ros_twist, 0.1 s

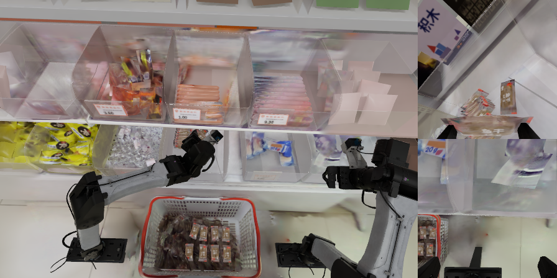R 200 -445 183, 45 0 -89, 2 -100 1, 95. L 380 19 118, 93 -9 -35, -31 -68 -66, 60. Camera -104 -8 838, 55 -1 -83, 2 -100 2

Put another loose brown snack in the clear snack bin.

right_twist: {linear: {x: 0.000, y: 0.000, z: 0.000}, angular: {x: 0.00, y: 0.00, z: 0.00}}
right_gripper: {position: 0.095}
left_twist: {linear: {x: 0.041, y: -0.012, z: -0.110}, angular: {x: -0.42, y: 0.49, z: 0.10}}
left_gripper: {position: 0.053}
